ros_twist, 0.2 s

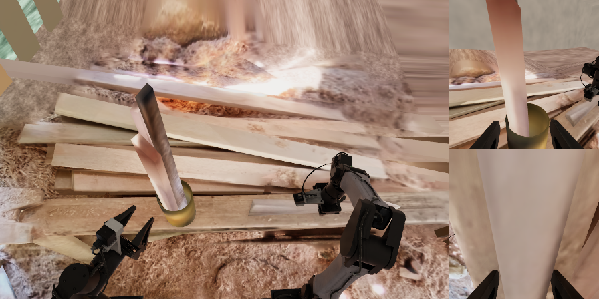R 302 -402 15, -4 0 -100, 100 1 -4, 57. L 209 167 269, 83 -55 6, -56 -83 3, 55. Camera 8 5 979, 48 -7 -88, -4 -100 6

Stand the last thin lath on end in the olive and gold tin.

right_twist: {linear: {x: 0.001, y: 0.002, z: 0.000}, angular: {x: 0.00, y: 0.00, z: 0.00}}
right_gripper: {position: 0.057}
left_twist: {linear: {x: -0.010, y: 0.006, z: 0.000}, angular: {x: 0.01, y: 0.02, z: 0.00}}
left_gripper: {position: 0.056}
